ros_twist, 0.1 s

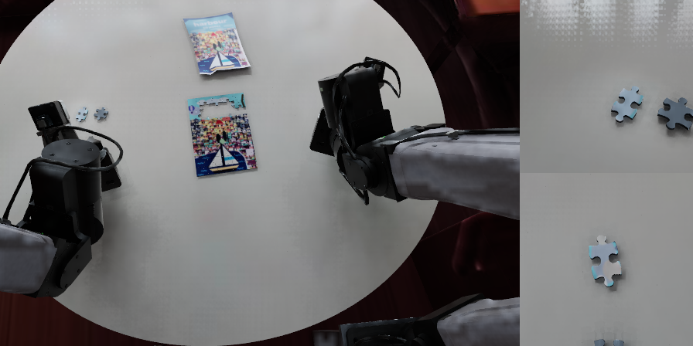R 344 -200 14, 63 -20 -75, -34 -94 -4, 37. L 334 228 17, 84 26 -47, 27 -96 -4, 38. Camera 49 -6 545, 38 -8 -92, -9 -99 5

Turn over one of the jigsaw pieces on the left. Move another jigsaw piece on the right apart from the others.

right_twist: {linear: {x: -0.010, y: -0.003, z: -0.016}, angular: {x: -0.01, y: 0.05, z: -0.01}}
right_gripper: {position: 0.032}
left_twist: {linear: {x: -0.002, y: 0.006, z: -0.010}, angular: {x: 0.00, y: 0.04, z: 0.00}}
left_gripper: {position: 0.033}
